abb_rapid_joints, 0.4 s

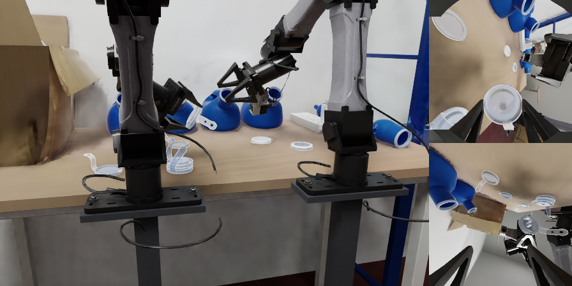R joints 5 96 65 -38 -62 93, 328 -18 170, 9 90 -43, -95 -5 -30, 90. L joints 4 63 27 -18 52 -25, 247 89 123, 41 -76 -50, -3 -56 82, 62. Camera -577 173 276, 95 -17 -26, -17 -98 0
T_ROB_R: MoveAbsJ [4.8,95.9,64.9,-38.0,-62.1,93.0], vmax, fine, tool0;
T_ROB_R: g_MoveTo 90.0;
T_ROB_L: MoveAbsJ [3.9,62.6,27.4,-18.0,52.3,-25.1], vmax, fine, tool0;
T_ROB_L: g_MoveTo 62.2;

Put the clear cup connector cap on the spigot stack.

T_ROB_L: MoveAbsJ [-1.6,52.6,30.3,-39.3,33.1,-9.8], vmax, fine, tool0;
T_ROB_L: g_MoveTo 49.4;
